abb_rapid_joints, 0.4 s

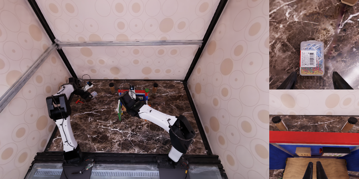R joints 50 96 74 -23 40 33, 368 -38 204, 84 0 -55, 0 -100 -1, 6. L joints 14 132 105 -45 27 53, 513 366 49, 39 -36 -85, -67 -74 1, 65. Camera -121 -72 885, 64 2 -77, 2 -100 -1
T_ROB_R: MoveAbsJ [49.8,96.1,74.5,-23.5,39.6,32.8], vmax, fine, tool0;
T_ROB_R: g_MoveTo 5.6;
T_ROB_L: MoveAbsJ [14.5,132.3,105.4,-45.1,26.9,52.8], vmax, fine, tool0;
T_ROB_L: g_MoveTo 64.9;

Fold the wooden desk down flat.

T_ROB_R: MoveAbsJ [49.5,96.9,75.7,-25.7,38.9,33.8], vmax, fine, tool0;
T_ROB_R: g_MoveTo 4.5;
T_ROB_L: MoveAbsJ [13.1,125.4,102.0,-50.6,39.7,60.4], vmax, fine, tool0;
T_ROB_L: g_MoveTo 65.7;
